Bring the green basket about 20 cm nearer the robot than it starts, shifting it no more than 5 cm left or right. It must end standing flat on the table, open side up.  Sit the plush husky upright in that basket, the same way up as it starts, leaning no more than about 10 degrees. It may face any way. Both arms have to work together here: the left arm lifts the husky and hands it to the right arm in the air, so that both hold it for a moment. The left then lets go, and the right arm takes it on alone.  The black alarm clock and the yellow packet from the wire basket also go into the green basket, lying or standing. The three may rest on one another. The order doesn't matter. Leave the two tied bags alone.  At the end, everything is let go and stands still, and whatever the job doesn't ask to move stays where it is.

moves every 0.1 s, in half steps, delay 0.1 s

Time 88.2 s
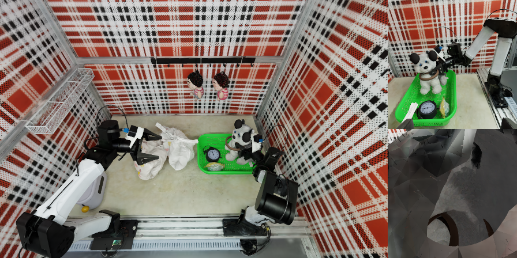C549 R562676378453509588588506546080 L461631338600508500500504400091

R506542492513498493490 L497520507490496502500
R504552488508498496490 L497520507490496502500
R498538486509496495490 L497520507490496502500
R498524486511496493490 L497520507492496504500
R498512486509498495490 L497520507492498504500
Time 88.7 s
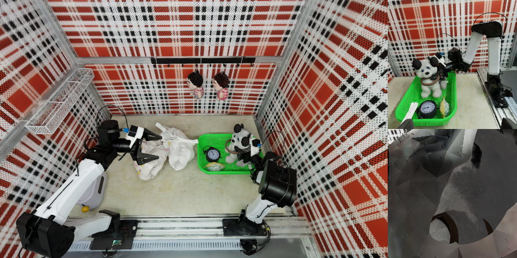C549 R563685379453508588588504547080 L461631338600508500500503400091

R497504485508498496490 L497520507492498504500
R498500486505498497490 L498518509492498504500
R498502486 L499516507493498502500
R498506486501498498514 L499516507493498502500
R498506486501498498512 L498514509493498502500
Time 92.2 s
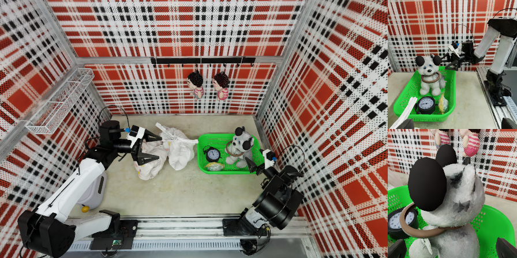C549 R574678360453504588588495547091 L461634339600509501501499400091

R495518491491500511500
R495518491491500511500
R495518491491500511500
R495518491491500511500
R495518491491500511500
R495518491491500511500
R495518491491500511500
R495518491492500509500
R495514493494498508500
R497510497496498505500
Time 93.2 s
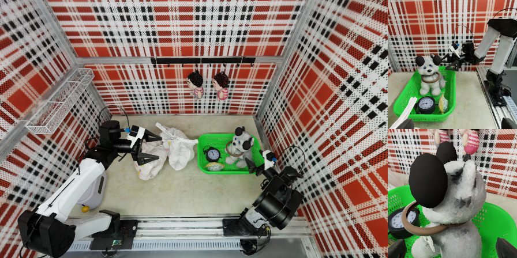C549 R573679359453504588588498547091 L461634339600509501501499400091

R498506499
R498506499
R498506499
R498506499
R498506499
R498506499
R498506499
R498504499
R498504499
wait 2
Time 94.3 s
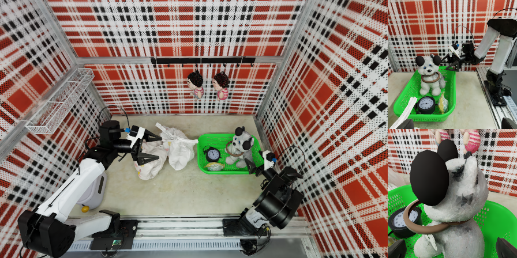C549 R573680359452504588588500548091 L461634339600509501501499400091

hold
hold
hold
hold
hold
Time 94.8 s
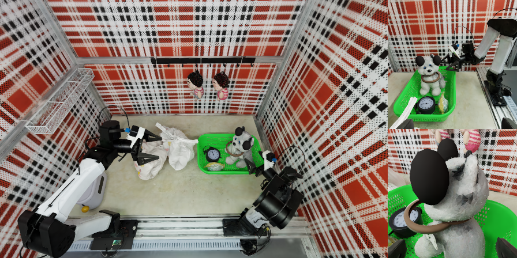C549 R573680358452504588588501548091 L461634339600509501501499400091

done
